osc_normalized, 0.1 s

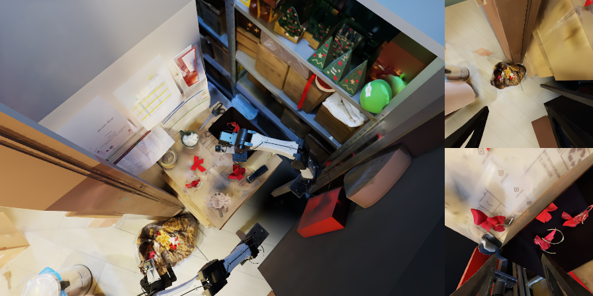R 349 -49 152, 3 -2 -100, 67 -74 3, 68. L 238 600 120, 46 -20 -87, -39 -92 1, 95. Camera 189 235 1351, 19 -20 -96, -72 -69 0

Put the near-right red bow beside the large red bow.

[0.033, -0.134, -0.058, -0.054, 0.034, -0.193, -0.49, 0.000, 0.000, 0.000, 0.000, 0.000, 0.000, -1.00]
